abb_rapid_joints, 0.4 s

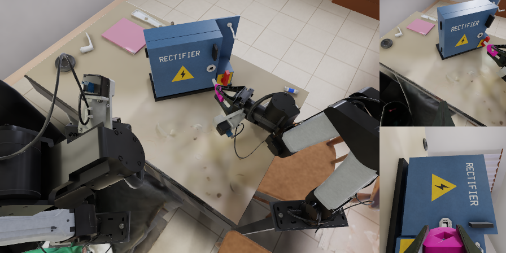R joints 25 102 24 77 -25 -89, 339 -72 142, 63 77 -1, 3 -1 100, 36. L joints -78 55 73 -80 -49 -55, 161 173 301, 80 -14 -58, -17 -99 0, 0. Camera -60 53 693, 46 -5 -88, -6 -100 2
T_ROB_R: MoveAbsJ [25.2,102.0,23.6,77.5,-25.5,-88.6], vmax, fine, tool0;
T_ROB_R: g_MoveTo 35.7;
T_ROB_L: MoveAbsJ [-77.7,54.9,73.2,-80.1,-49.2,-54.8], vmax, fine, tool0;
T_ROB_L: g_MoveTo 0.0;

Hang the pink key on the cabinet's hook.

T_ROB_R: MoveAbsJ [29.3,89.8,22.7,63.3,-9.4,-72.9], vmax, fine, tool0;
T_ROB_R: g_MoveTo 22.1;
